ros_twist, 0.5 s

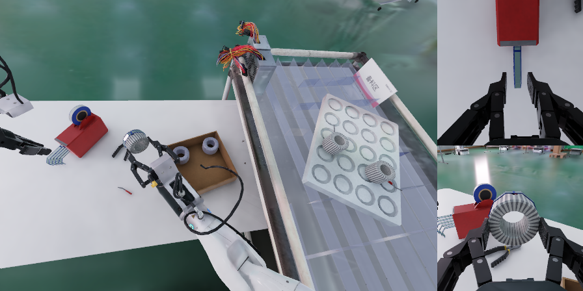R 424 124 194, 79 60 -11, 61 -80 1, 62. L 452 421 120, 22 -14 -97, -54 -84 0, 26. Camera 147 -4 717, 46 -18 -87, -9 -98 15

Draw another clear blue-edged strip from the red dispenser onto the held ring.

right_twist: {linear: {x: 0.000, y: 0.000, z: 0.000}, angular: {x: 0.00, y: 0.00, z: 0.00}}
right_gripper: {position: 0.045}
left_twist: {linear: {x: -0.003, y: -0.001, z: -0.066}, angular: {x: 0.00, y: 0.00, z: 0.00}}
left_gripper: {position: 0.026}
